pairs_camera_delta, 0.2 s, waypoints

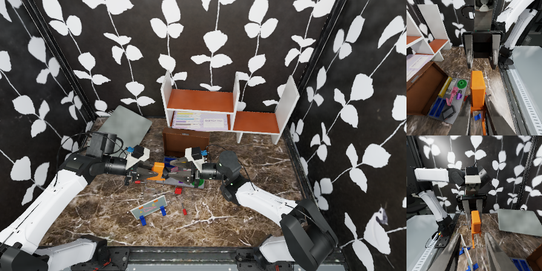R -102 111 671, -99 -8 -7, 1 -74 67, 41. L -167 122 692, 91 20 36, 8 76 -64, 21. Camera 882, 2 -65 -76

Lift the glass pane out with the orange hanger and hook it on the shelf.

R: position x=-2 y=-5 z=-5 rotation rx=+1.0 ry=-1.7 rz=-0.5 grip=+1 | L: position x=+3 y=+0 z=-8 rotation rx=-0.5 ry=+3.6 rz=+2.5 grip=-21
